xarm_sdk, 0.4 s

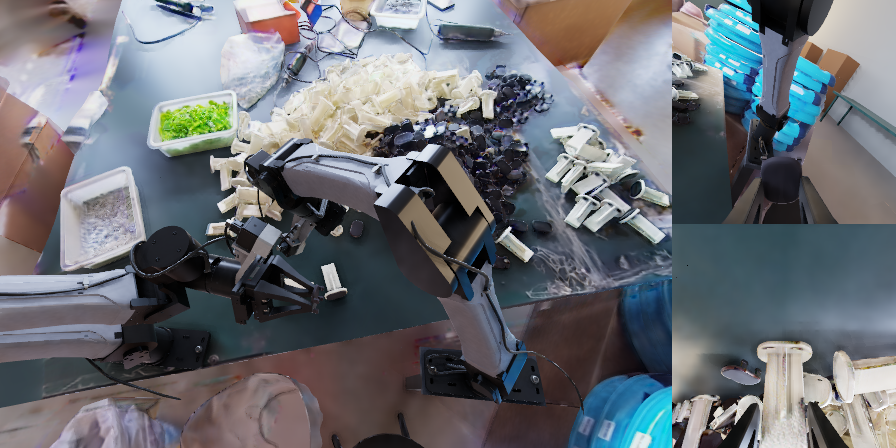R 290 -14 56, 32 -27 -91, 65 76 0, 37. L 67 -8 205, -17 -99 0, -88 15 45, 27. Camera -44 -80 628, 48 8 -87, 8 -100 -5
right.set_servo_cartesian([290.2, -14.3, 56.0, -179.9, 24.9, 139.8])
right.set_gripper_position(340)
left.set_servo_cartesian([67.2, -7.7, 204.6, 89.7, -63.5, -9.3])
left.set_gripper_position(247)

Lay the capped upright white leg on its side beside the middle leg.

right.set_servo_cartesian([290.1, -14.5, 67.4, -180.0, 24.5, 139.6])
right.set_gripper_position(180)
left.set_servo_cartesian([67.2, -7.9, 204.7, 89.7, -63.5, -9.3])
left.set_gripper_position(202)
